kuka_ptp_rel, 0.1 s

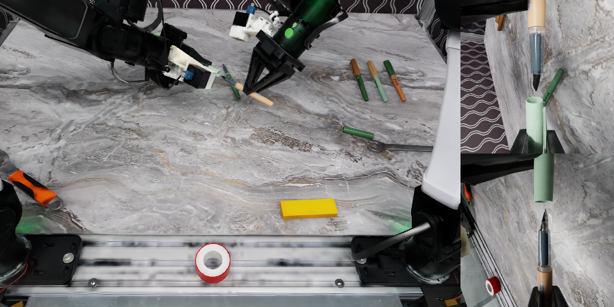R joints 24 113 84 -63 -41 -19, 286 -56 93, -28 60 -75, 56 -53 -64, 10. L joints -25 100 49 12 31 98, 355 36 86, 38 -75 -55, -46 36 -81, 15. Camera -195 -3 489, 64 -3 -77, -1 -100 3

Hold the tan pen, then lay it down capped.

R: GRIP(0.0)
L: PTP_REL {A1 -0.38, A2 0.00, A3 -0.24, A4 0.47, A5 0.01, A6 -0.13}
L: GRIP(0.0)
